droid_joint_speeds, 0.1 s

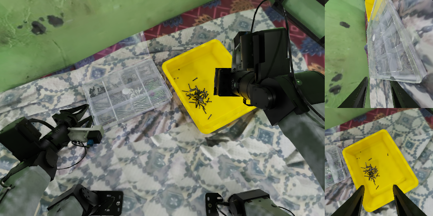R joints 12 77 67 -46 6 9, 344 -175 186, 57 2 -82, 2 -100 -1, 60. L joints 33 64 16 3 52 110, 273 252 85, 80 -41 -43, -50 -8 -86, 48. Camera 93 1 622, 35 1 -94, 2 -100 -1

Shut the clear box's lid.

[0.00, 0.00, 0.00, 0.00, 0.00, 0.00, 0.34, 0.02, -0.03, 0.00, -0.03, -0.06, -0.05, 0.46]
